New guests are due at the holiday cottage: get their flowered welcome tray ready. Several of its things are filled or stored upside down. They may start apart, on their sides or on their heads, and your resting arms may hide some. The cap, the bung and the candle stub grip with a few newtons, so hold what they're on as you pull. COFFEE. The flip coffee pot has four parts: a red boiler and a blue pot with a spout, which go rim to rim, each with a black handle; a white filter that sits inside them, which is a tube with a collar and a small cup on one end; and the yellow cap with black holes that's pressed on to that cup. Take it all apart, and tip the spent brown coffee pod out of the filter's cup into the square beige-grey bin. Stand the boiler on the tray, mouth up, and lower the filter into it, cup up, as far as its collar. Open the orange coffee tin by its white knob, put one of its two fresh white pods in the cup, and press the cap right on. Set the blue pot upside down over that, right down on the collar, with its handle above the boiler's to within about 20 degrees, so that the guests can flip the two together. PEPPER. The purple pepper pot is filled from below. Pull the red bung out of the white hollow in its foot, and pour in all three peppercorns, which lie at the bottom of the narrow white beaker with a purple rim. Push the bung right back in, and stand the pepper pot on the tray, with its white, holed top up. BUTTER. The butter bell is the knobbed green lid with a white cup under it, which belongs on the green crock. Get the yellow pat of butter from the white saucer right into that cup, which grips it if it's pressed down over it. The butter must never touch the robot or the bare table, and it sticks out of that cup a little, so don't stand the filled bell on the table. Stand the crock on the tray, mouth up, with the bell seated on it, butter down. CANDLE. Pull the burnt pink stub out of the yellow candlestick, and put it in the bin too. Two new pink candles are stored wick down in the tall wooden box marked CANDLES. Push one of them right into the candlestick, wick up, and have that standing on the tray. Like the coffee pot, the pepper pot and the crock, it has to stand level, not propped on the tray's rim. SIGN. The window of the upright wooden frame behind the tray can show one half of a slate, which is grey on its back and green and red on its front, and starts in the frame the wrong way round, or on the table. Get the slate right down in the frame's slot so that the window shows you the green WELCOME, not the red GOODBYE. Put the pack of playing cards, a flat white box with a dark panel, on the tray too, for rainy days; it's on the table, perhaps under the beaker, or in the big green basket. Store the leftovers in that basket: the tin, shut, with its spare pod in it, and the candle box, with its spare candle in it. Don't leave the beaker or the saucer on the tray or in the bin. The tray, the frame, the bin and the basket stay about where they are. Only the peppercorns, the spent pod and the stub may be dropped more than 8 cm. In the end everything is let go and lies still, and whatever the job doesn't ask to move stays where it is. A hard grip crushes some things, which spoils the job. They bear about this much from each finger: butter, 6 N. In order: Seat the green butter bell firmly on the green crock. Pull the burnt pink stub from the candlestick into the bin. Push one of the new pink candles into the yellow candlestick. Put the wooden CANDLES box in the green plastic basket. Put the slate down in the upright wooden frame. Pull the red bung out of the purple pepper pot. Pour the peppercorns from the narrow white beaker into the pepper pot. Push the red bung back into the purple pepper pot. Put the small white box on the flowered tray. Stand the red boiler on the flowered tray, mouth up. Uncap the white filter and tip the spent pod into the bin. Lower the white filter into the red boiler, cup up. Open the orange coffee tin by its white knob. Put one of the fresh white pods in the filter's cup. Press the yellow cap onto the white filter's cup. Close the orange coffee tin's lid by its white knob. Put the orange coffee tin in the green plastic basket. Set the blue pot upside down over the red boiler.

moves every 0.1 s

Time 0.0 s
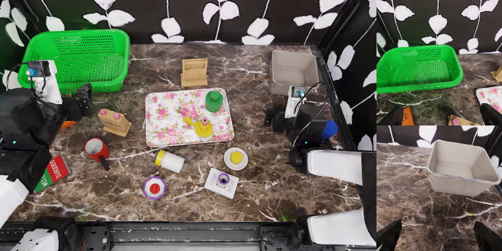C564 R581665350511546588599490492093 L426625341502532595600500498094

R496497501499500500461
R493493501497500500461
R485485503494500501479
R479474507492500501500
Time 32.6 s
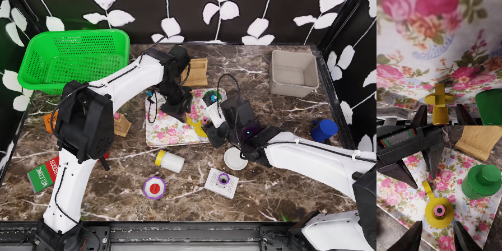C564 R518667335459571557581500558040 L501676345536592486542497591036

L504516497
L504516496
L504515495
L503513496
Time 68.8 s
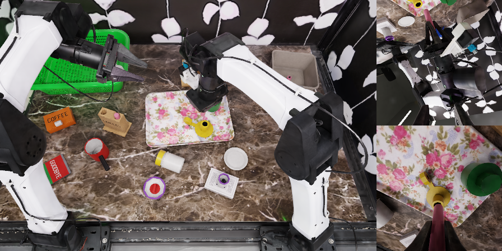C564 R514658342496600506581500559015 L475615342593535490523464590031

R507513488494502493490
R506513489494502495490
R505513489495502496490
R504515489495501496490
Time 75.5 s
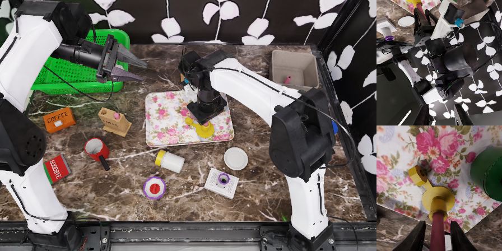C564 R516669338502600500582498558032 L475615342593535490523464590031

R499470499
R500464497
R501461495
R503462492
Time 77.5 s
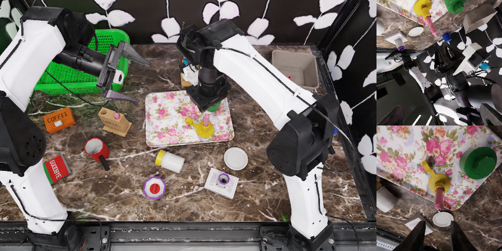C564 R516650338502600500582498558032 L473623338589542485533459585093

L480518470520514515500
L479517472522514515500
L478519476521515515500
L478522480522515515500
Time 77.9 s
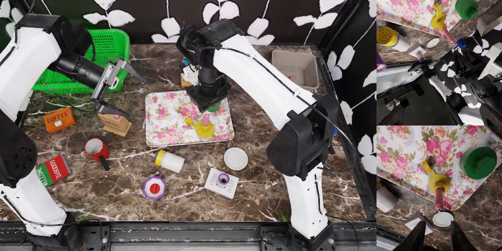C564 R516650338502600500582498558032 L468629331581556482550451571093

L478523485522515515500
L479523486522515516500
L479521489523515516500
L479521491523516516500
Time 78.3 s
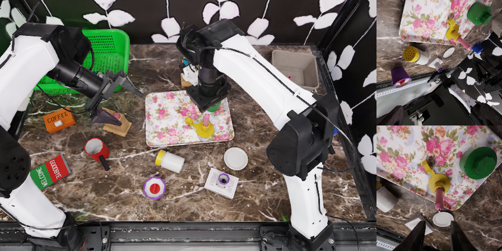C564 R516650338502600500582498558032 L463636328570569483565447555093

L479520493523516515500
L478521495523516516500
L478520497523516516500
L478519498524516516500
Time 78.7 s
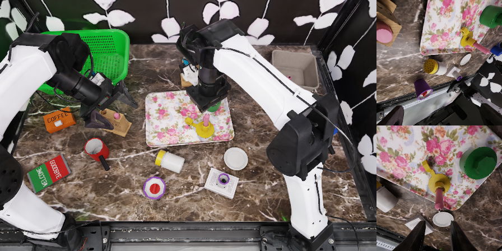C564 R516650338502600500582498558032 L457643326558580488578449536093

L479518500524516516500
L478517501523516516500
L478516503523516516500
L478516505523516516500
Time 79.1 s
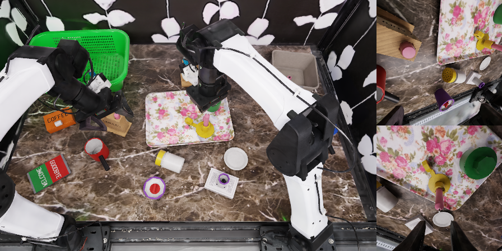C564 R516650338502600500582498558032 L452649325546589496588455515093

L478515506524516516500
L478513509524517516500
L478512512524516516500
L479511514524516517500
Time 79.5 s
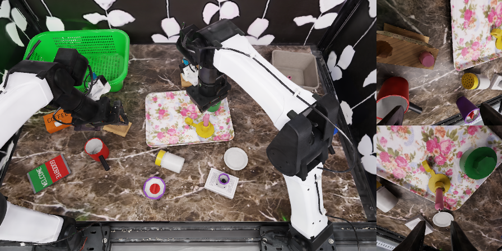C564 R516650338502600500582498558032 L446654326534594506594466496093

L480511517524516517500
L481508518524516516500
L485503517520512513500
L487501517518510511500
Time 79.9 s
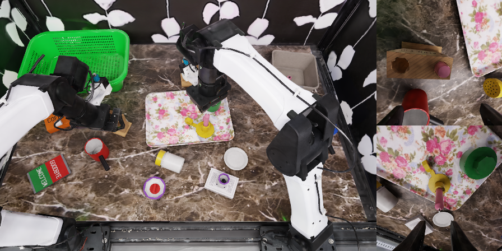C564 R516650338502600500582498558032 L442659329524595518596479479093

L488500517516509510500
L489500514515509510500
L490500513514508509500
L491498513514507509500
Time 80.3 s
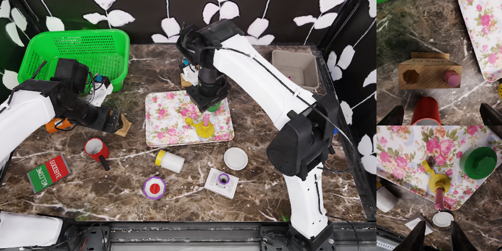C564 R516650338502600500582498558032 L440660332520595525595488470093

L491497513513507508500
L492497513513506508500
L493496511511505506500
L494495508509503505500
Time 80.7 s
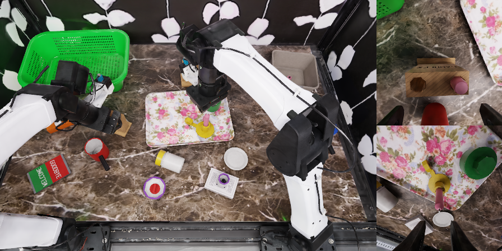C564 R516650338502600500582498558032 L439662334517594530594495465093

L496493506507502504500
L496494504506501503500
L497494503506501503500
L497494503506501502500
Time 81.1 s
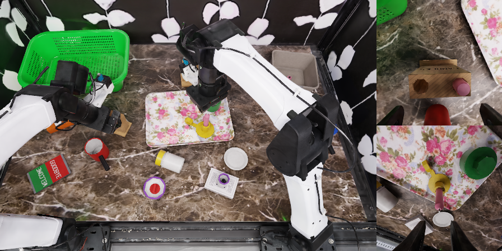C564 R516650338502600500582498558032 L438661335516593532593497464093

L498494503505501502500
L499496503503501501500
L499500501
hold
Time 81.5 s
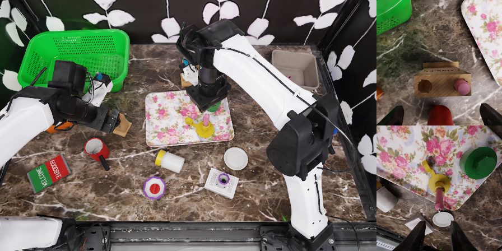C564 R516650338502600500582498558032 L438660336515592536593499463093

hold
hold
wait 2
L502508503
L504516507
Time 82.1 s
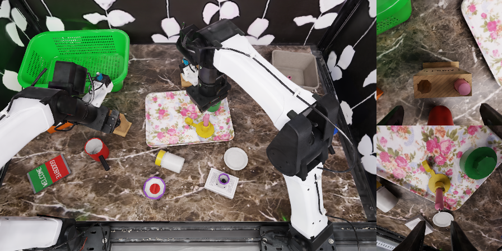C564 R516650338502600500582498558032 L438660336515592536593500463093

L505525510500499499500
L506529511
L505528511
L504522511
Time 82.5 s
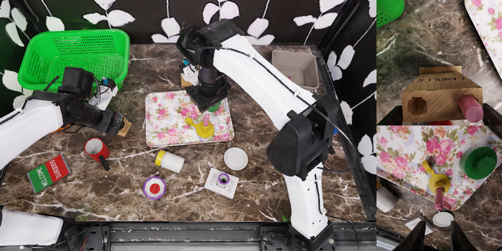C564 R516650338502600500582498558032 L439668338515592536593500462093

L504517511
L503516509
L503515507
L502513504
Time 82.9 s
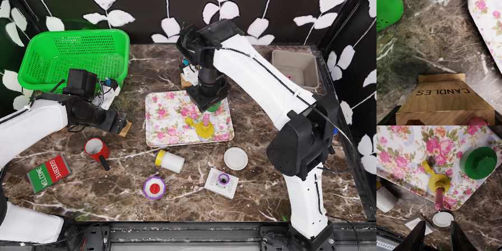C564 R516650338502600500582498558032 L440671340515592537593500462093

L502513503
L502514503
L502516503497498500500
L502514502497498500500
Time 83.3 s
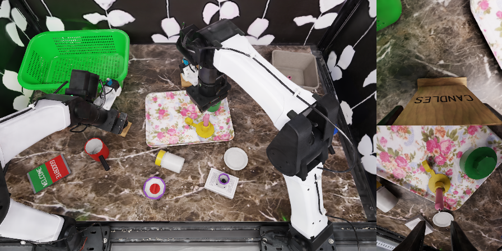C564 R516650338502600500582498558032 L440673341515592537593500462093

L502511501497498500500
L501507501
L501507500
L501507500
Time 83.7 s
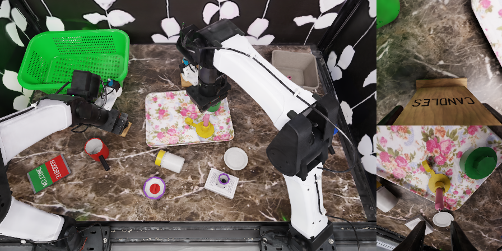C564 R516650338502600500582498558032 L440674341515592537593500463093

L501507500
L501506500
L500503501
hold
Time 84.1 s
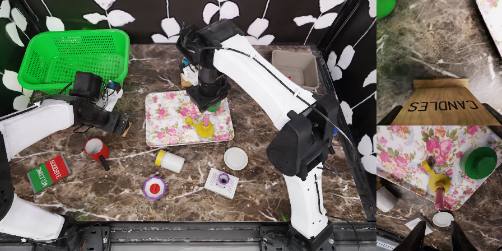C564 R516650338502600500582498558032 L440676341515593535593499464093

L500498502
L500498502
L500498502
L500498502
L500498502
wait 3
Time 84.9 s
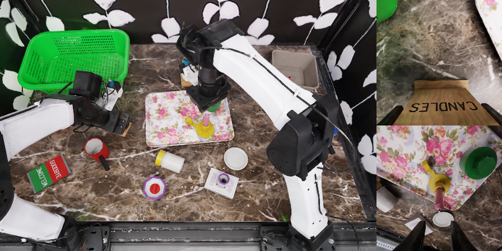C564 R516650338502600500582498558032 L440675342515592535593499464093

hold
hold
L500501499500500500471
L500501499500500500471
L500501499500500500485
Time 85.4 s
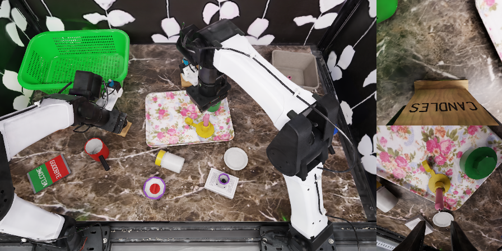C564 R516650338502600500582498558032 L441675342515592535593499464076

L500501499500500500489
L500501499500500500489
L500500499500500500489
L500497500
L500495500
L500489500
L500483500
L500475500
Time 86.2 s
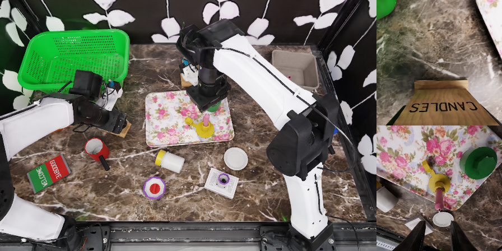C564 R516650338502600500582498558032 L440675341514593533593499464076

L500467502
L501469504503500499490
L501474504504500499490
L501481503504500499490
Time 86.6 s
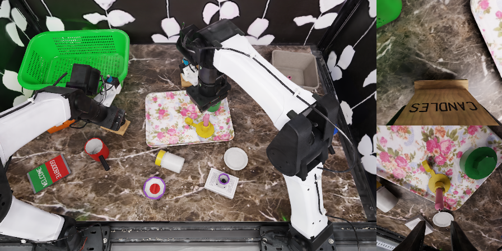C564 R516650338502600500582498558032 L440671341514594532593498464076

L501485502503500499490
L501485503504500499490
L501484504504500499490
L501485505504500499490
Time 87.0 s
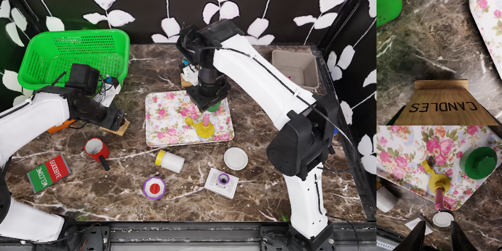C564 R516650338502600500582498558032 L440669340514593533593499464076

L501489505503500499490
L501495503
hold
hold
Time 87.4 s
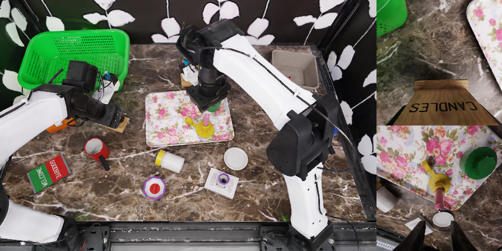C564 R516650338502600500582498558032 L440667341514593535593499464076

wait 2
L498494503500499500490
L495487506500498500490
L493475511500497500490
L492467514500496500490
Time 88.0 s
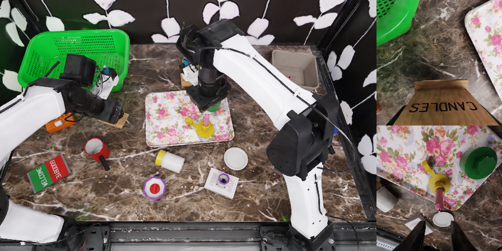C564 R516650338502600500582498558032 L440661344514592537594499465076

L489465516499495500490
L487468514497494500490
L486474514495493501490
L485481514493493501490
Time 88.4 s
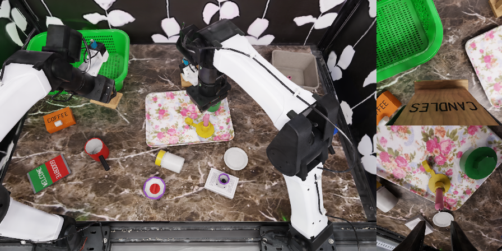C564 R516650338502600500582498558032 L438645352514590542595500469076

L484485517492492501490
L482487519493492501490
L480490524493491501490
L479494526494490501490
